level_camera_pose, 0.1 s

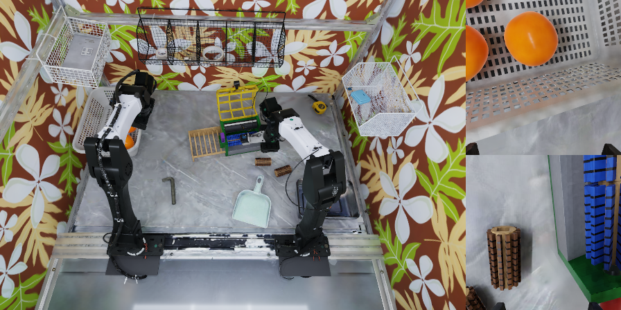R 147 867 537, -11 97 20, -7 -21 98, 54. L -358 827 644, -35 87 34, 22 -28 93, 85. Camera 981, 2 87 49, 100 -2 0
R537717384489597520493479598054 L411707411465587534522472593085

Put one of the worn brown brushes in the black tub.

R539720379498600505497495600055 L402709413466589531510471595086
